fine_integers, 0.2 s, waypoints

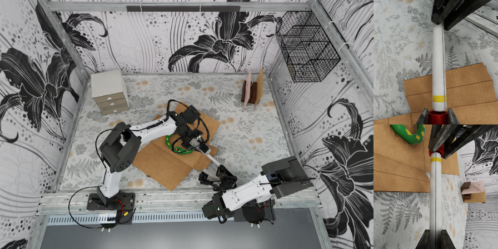R 116 -173 83, 93 2 -38, 36 -35 86, 13. L 204 -95 87, -33 -61 -72, -68 68 -26, 20. Camera -151 1 936, 50 -3 -87, -3 -100 2
11646,-17299,8300,17949,12552,12198,1312,20364,-9541,8723,8381,-23453,6655,2036

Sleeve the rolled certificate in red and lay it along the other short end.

11645,-17293,8298,17949,12552,12198,0,19921,-9579,8587,8300,-23456,6598,0
